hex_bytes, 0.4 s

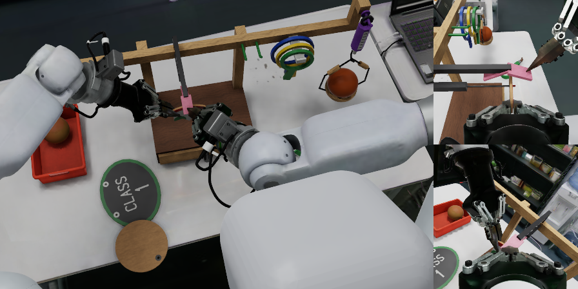R -57 981 558, -48 57 67, 59 -35 73, 0. L -88 1037 580, 69 71 10, 17 -3 -98, 5. Camera 1314, 0 90 44, 100 0 0

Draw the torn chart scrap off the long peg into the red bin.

800800800800800800FFF7FA88C808800800800FFF
